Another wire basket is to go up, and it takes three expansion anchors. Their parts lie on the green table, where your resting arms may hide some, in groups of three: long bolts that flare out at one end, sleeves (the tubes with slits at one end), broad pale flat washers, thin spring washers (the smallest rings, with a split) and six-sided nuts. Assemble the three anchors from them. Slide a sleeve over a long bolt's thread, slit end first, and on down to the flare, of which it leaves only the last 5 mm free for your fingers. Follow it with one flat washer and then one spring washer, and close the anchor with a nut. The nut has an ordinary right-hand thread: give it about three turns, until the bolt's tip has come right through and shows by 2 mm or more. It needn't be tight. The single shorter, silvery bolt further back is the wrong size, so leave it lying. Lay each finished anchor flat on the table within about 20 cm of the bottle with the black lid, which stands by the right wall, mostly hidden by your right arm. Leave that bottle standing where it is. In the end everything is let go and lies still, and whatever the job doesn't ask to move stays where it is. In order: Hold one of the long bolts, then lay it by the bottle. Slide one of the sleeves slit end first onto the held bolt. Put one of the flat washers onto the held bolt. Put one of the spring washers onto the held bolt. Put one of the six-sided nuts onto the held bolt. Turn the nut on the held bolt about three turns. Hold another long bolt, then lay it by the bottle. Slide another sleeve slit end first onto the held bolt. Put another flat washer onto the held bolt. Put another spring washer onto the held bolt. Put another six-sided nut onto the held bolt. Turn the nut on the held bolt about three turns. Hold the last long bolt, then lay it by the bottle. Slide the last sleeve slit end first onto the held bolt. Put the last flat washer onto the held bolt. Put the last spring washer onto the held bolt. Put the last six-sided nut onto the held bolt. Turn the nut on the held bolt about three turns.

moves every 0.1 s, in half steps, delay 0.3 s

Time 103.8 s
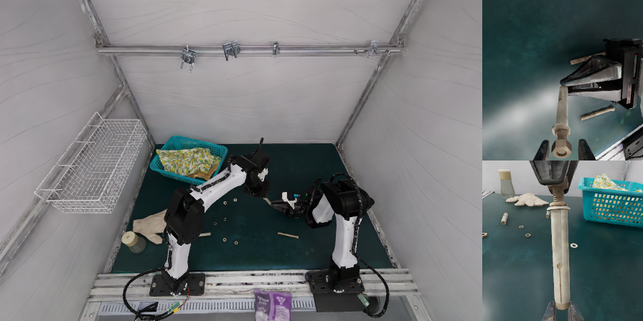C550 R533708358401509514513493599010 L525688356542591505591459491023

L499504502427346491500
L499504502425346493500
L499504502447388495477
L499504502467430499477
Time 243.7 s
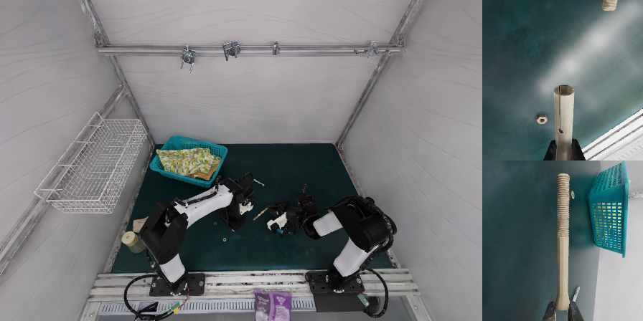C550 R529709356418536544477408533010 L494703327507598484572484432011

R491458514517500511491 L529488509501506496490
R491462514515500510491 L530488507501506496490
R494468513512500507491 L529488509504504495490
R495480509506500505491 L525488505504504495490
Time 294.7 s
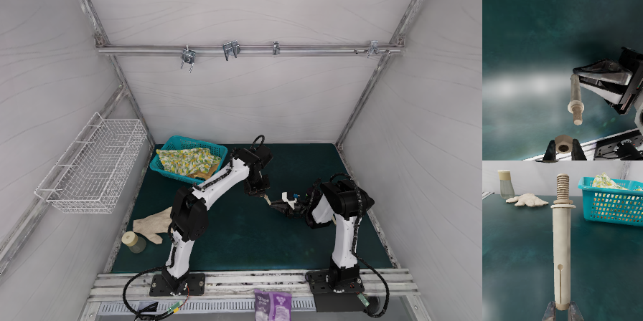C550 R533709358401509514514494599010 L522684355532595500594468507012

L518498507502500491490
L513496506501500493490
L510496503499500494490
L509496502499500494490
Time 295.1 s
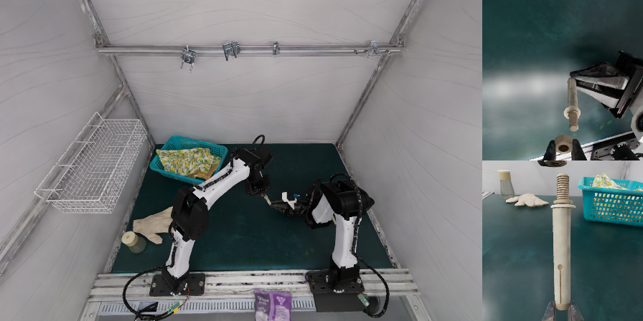C550 R533709358401509514514494599010 L523684356534594501594467507012

L509494502499502494490
L507492501499502494490
L507492501499502494490
L507494501
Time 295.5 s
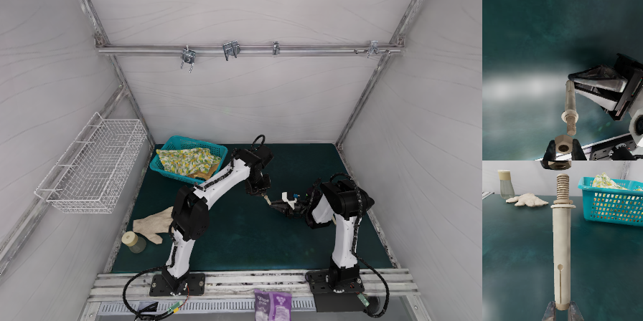C550 R533709358401509514514494599010 L523685356534594501594466508012

L506494502
L503494503
L500496503
L500496503
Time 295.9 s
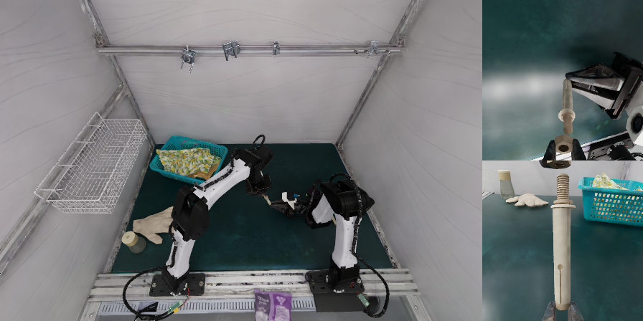C550 R533709358401509514514494599010 L524684356535594500593465508012

L500496503
L500496503
hold
hold
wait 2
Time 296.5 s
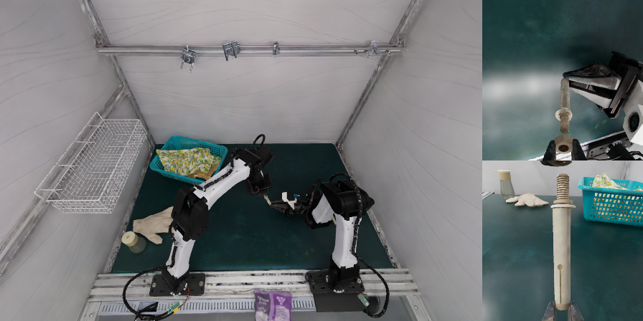C550 R533709358401509514514494599010 L524684356536593500593464508012

hold
L501504498
L503508500
L504512501
L503514503
L502514501
L498512499
L497510497
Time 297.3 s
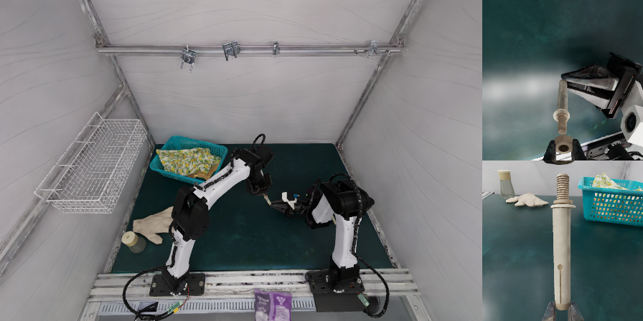C550 R533709358401509514514494599010 L525684357537593501593463507012

L497512497
L495512496
L495510496
L497506497
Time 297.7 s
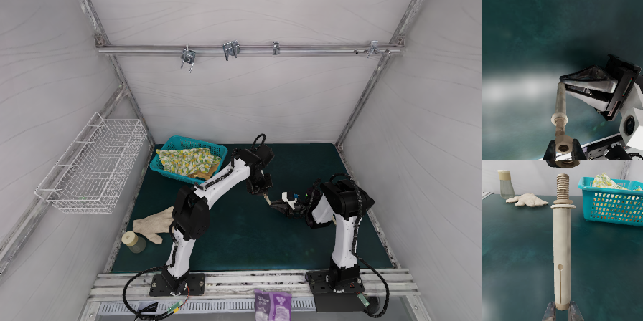C550 R533709358401509514514494599010 L525684357537593501593463507012

hold
hold
hold
L498500499
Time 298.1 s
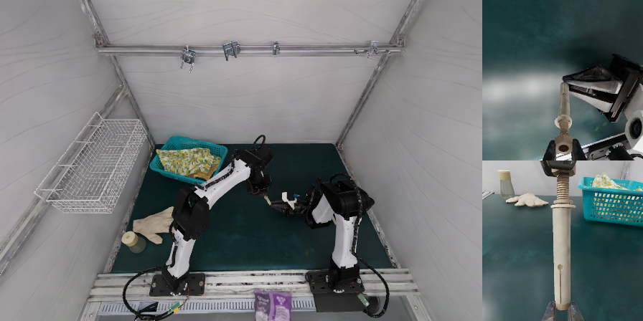C550 R533709358401509514514494599010 L525686357536593500593464508012

L501500498
L501502498496488499490
L504504498493478499490
L504504498487470500490
L503504497484464500490
L503504497484462500490
L503506497484460500490
L503504497489470501490
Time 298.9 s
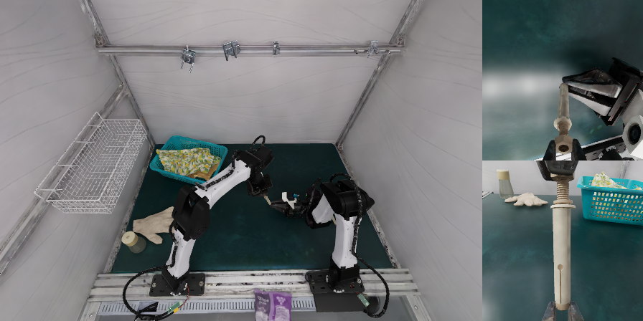C550 R533709358402509515514495599010 L525686357537593501591464521012

L501502496492480501490
L501502496494488501490
L501502496496494502490
L501502496
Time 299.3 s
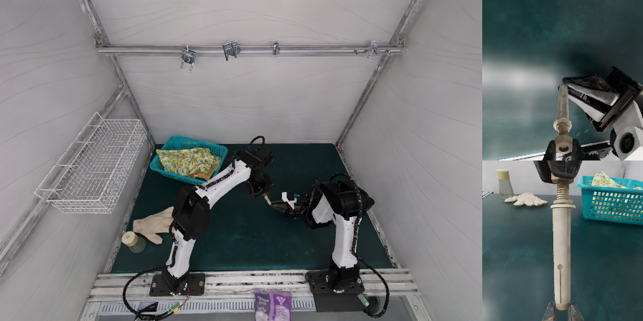C550 R533709358402509515514495599010 L526687357537593501587465534012

L501502496
L501502496
L501502496
L501502496
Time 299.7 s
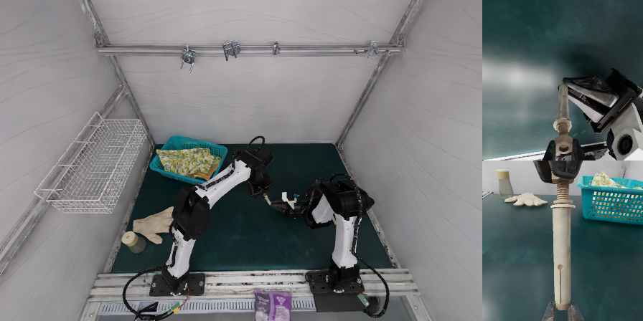C550 R533709358402509515514495599010 L526687357537593501587465535012

L501500496
L500500500500500500490
hold
hold
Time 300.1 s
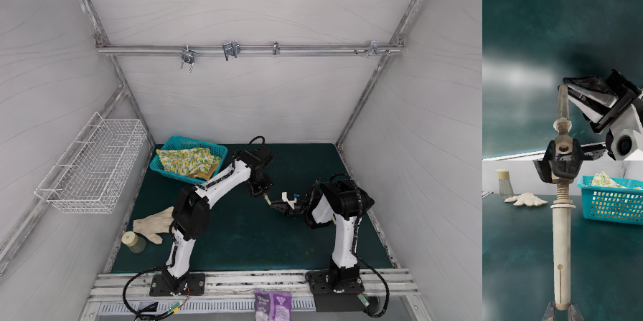C550 R533709358402509515514495599010 L526687357537593501586465536012

hold
L499502502513532500490
L497502500526562500490
L497502500536588501490
L497502500543602502490
L496502502546610501490
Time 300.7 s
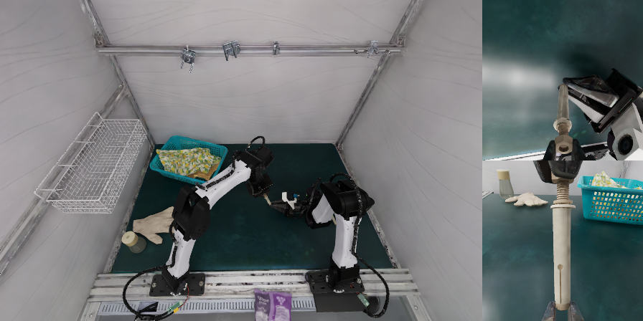C550 R533709358401509514514495599010 L526687357537593501591464522012

L496502502546614501490
L496504502548616501490
L495504503548616501490
L495504503548618501490
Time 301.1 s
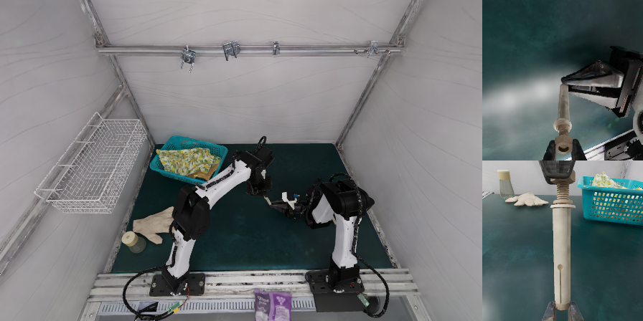C550 R533709358401509514514494599010 L525687356536593500590465476012

L495504503548618501490
L496504505548618501490
L495504506547618500490
L495504506547618500490
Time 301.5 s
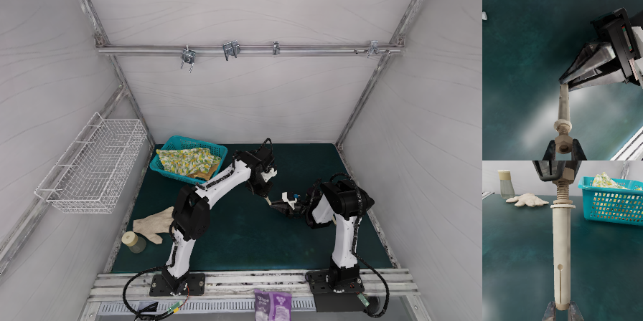C550 R533709358401509514514494599010 L525687356536593500563476426012

L495504506547618500490
L496504507547616500490
L496504507547616500490
L496504507547616500490
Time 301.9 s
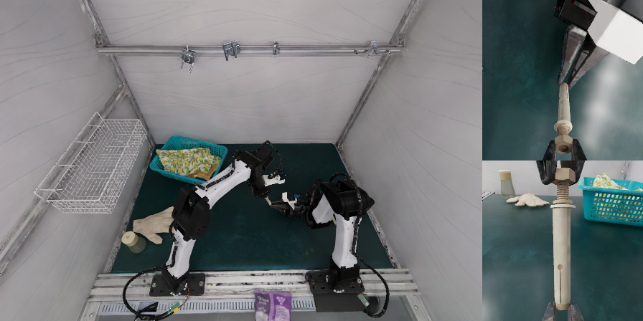C550 R533709358401509514513494599010 L525687357536593500514495401012

R500500503 L496504507546616501490
L496504507546616501490
L496504507546616501490
L496504507546616501490
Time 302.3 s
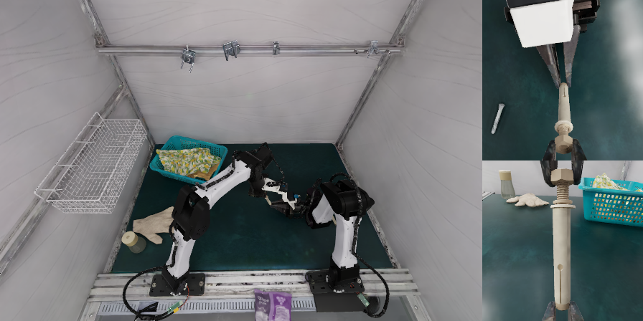C550 R533709358401509514513494599010 L524687357535594501455518413012

L498504506546616501490
L498504506531584500490
L498504506518554500490
L498502506508528499490
